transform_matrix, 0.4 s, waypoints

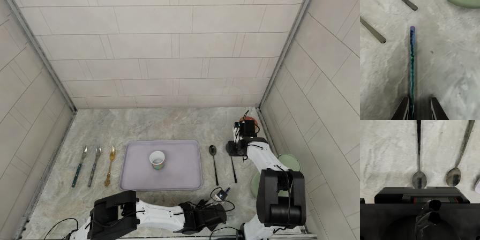R 383 -330 91, 48 0 -88, 1 100 1, 24. L 140 -211 14, 44 -50 -74, -75 -67 1, 29. Camera -110 -64 889, 65 -1 -76, -2 -100 0
right matrix: -0.878 0.007 0.479 0.383 0.010 1.000 0.004 -0.330 -0.479 0.008 -0.878 0.091; gripper: 0.024
left matrix: 0.498 -0.746 0.442 0.140 -0.551 -0.666 -0.503 -0.211 0.670 0.007 -0.743 0.014; gripper: 0.029

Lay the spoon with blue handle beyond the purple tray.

right matrix: -0.879 0.006 0.478 0.383 0.010 1.000 0.006 -0.330 -0.478 0.010 -0.879 0.092; gripper: 0.025
left matrix: 0.499 -0.716 0.488 0.149 -0.521 -0.698 -0.491 -0.209 0.693 -0.009 -0.721 0.003
